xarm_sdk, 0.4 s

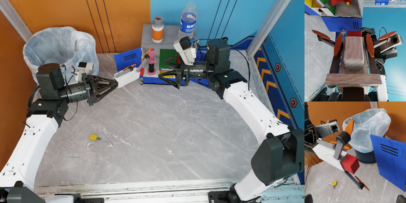R 422 -48 305, 24 95 -20, 90 -29 -32, 91. L 365 134 305, 32 -93 -18, 7 -17 98, 22. Camera 2 18 860, 47 -3 -88, -5 -100 0
right.set_servo_cartesian([422.2, -47.7, 304.5, -121.6, -67.9, 15.7])
right.set_gripper_position(836)
left.set_servo_cartesian([364.7, 134.2, 304.6, 100.6, 0.8, 19.2])
left.set_gripper_position(199)

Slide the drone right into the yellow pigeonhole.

right.set_servo_cartesian([432.0, -47.1, 299.8, -208.5, -80.6, 99.4])
right.set_gripper_position(850)
left.set_servo_cartesian([353.0, 132.1, 311.5, 100.1, 0.3, 15.7])
left.set_gripper_position(0)
